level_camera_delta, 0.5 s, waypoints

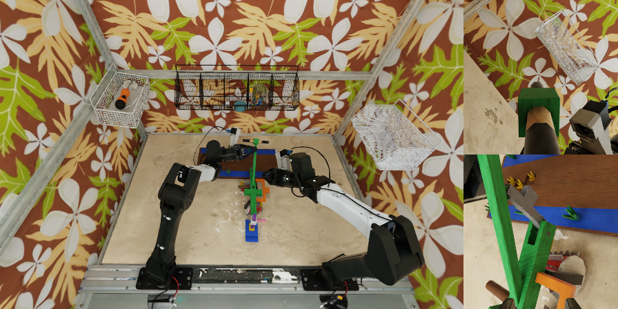R 157 712 462, -60 61 52, 79 57 23, 35. L 106 669 572, 98 -13 15, -2 -82 -57, 12. Camera 874, 1 78 63, 100 -1 0

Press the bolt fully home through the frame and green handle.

R484486483489516470499 L498501503500499501488
